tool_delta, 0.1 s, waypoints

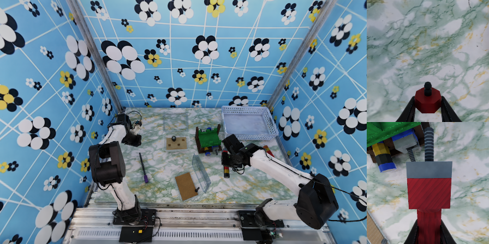R 232 795 369, -9 96 28, 98 13 -13, 26. L -284 816 506, 14 96 25, 96 -7 -29, 29. Camera 896, 0 77 64, 100 0 0

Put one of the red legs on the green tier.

R530481459506502507474 L507542484494503494471
